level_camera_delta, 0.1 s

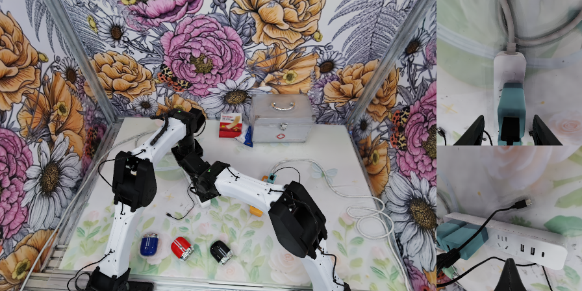R -69 767 418, -19 90 39, 39 43 -81, 0. L -124 759 521, -4 100 1, 86 3 51, 51. Camera 836, -1 78 62, 100 1 0

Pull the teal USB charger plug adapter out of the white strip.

R500500500 L503524501498498496497
